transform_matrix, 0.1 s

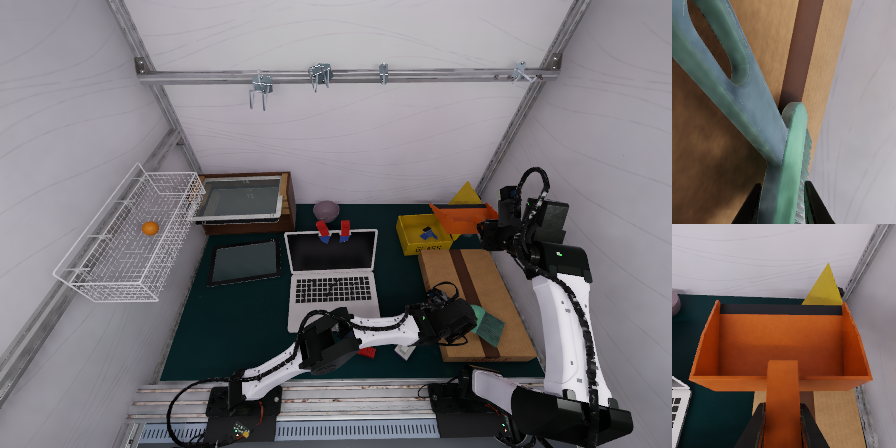R 329 -343 347, 81 1 -58, 1 -100 0, 21. L 183 -350 87, 28 -80 -54, 18 -51 84, 29. Camera -134 52 890, 66 0 -75, -1 -100 0
right matrix: 0.580 0.007 0.815 0.329 0.004 -1.000 0.006 -0.343 0.815 0.000 -0.580 0.347; gripper: 0.021
left matrix: 0.944 0.177 0.279 0.183 0.331 -0.506 -0.796 -0.350 0.001 0.844 -0.536 0.087; gripper: 0.029

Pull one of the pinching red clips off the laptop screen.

right matrix: 0.579 0.007 0.815 0.329 0.004 -1.000 0.006 -0.343 0.815 0.000 -0.579 0.347; gripper: 0.000
left matrix: 0.939 0.170 0.301 0.173 0.345 -0.473 -0.810 -0.329 0.005 0.864 -0.503 0.094; gripper: 0.030
